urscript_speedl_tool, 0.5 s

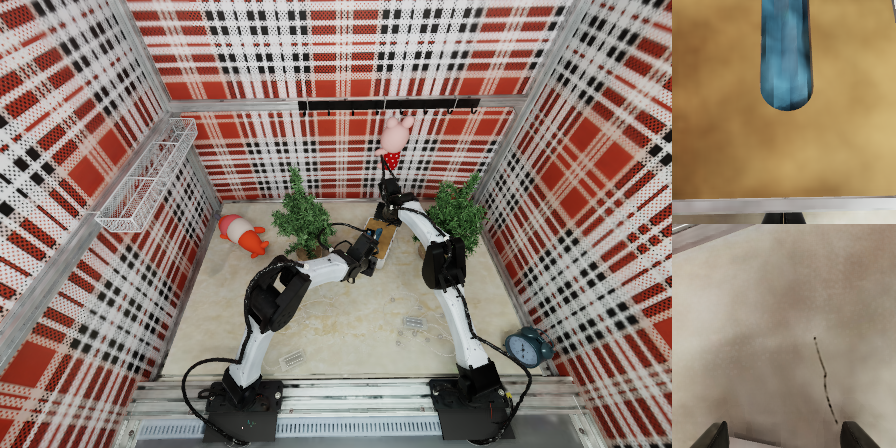R 203 817 724, 4 86 52, 95 12 -27, 56. L 105 829 529, 32 76 57, 90 -5 -44, 0. Camera 879, 0 76 65, 100 0 0

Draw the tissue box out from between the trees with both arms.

speedl(in_tool([-0.052, -0.004, 0.002, -0.02, -0.15, -0.05]), a=5) # right
rq_move(93) # right
speedl(in_tool([0.005, 0.003, -0.008, 0.00, -0.01, -0.01]), a=5) # left
rq_move(255) # left
